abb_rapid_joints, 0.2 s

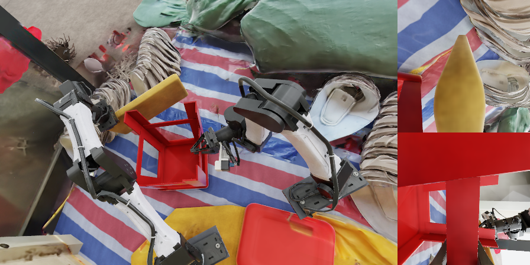R joints 26 130 38 82 -59 -98, 297 73 189, 8 99 -9, 2 8 100, 24. L joints 9 144 140 -69 7 -83, 553 296 235, 32 -5 -94, 95 2 32, 17. Camera -4 13 883, 46 3 -89, -41 -88 -24
T_ROB_R: MoveAbsJ [25.6,130.2,37.5,81.6,-59.3,-98.3], vmax, fine, tool0;
T_ROB_R: g_MoveTo 24.5;
T_ROB_L: MoveAbsJ [8.5,143.9,140.3,-68.6,6.5,-82.7], vmax, fine, tool0;
T_ROB_L: g_MoveTo 16.6;

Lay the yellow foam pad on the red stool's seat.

T_ROB_R: g_MoveTo 0.0;
T_ROB_L: MoveAbsJ [10.8,135.7,137.4,-70.5,7.9,-91.5], vmax, fine, tool0;
T_ROB_L: g_MoveTo 0.0;
